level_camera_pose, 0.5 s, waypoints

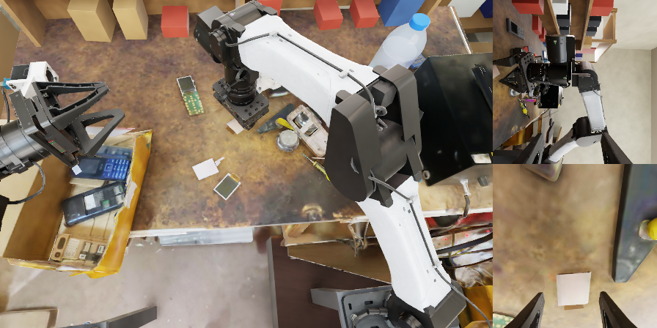R 12 565 333, 2 100 1, 64 -1 -77, 55. L -176 353 224, 83 2 55, 0 -100 3, 57. Camera 590, 4 93 37, 100 -4 0
R503641333502600501564499423055 L456588306583502555500400503057

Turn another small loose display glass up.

R503645333500600499563500422056 L456588306583501555500400503058
